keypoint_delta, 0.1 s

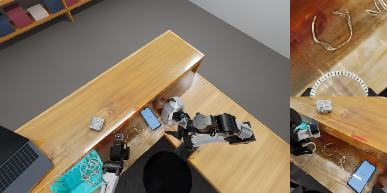R 115 706 208, -83 52 23, 27 1 96, 79. L -146 973 131, -3 89 45, 100 3 1, 63. Camera 1092, 0 89 45, 100 0 0

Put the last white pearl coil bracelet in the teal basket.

R500500500499500496501500504 L478483479504497497515499509
